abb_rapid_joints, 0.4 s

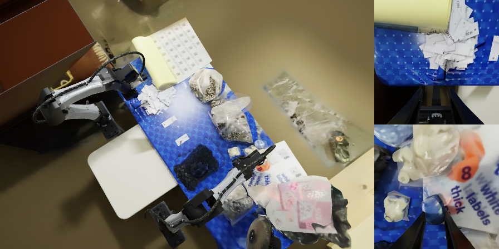R joints 4 122 88 -40 3 10, 462 -286 33, 27 -3 -96, -11 -99 0, 34. L joints 1 63 46 -60 0 1, 205 315 113, 22 1 -98, 1 -100 0, 48. Camera 185 -204 1256, 13 20 -97, 83 -56 0
T_ROB_R: MoveAbsJ [4.0,121.8,88.1,-40.3,2.8,9.8], vmax, fine, tool0;
T_ROB_R: g_MoveTo 33.9;
T_ROB_L: MoveAbsJ [1.3,63.0,46.0,-60.3,-0.1,0.9], vmax, fine, tool0;
T_ROB_L: g_MoveTo 47.8;

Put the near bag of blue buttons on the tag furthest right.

T_ROB_R: MoveAbsJ [4.0,119.3,87.4,-40.7,2.8,9.3], vmax, fine, tool0;
T_ROB_R: g_MoveTo 29.2;
T_ROB_L: MoveAbsJ [1.2,62.6,45.9,-59.7,0.0,1.0], vmax, fine, tool0;
T_ROB_L: g_MoveTo 48.2;
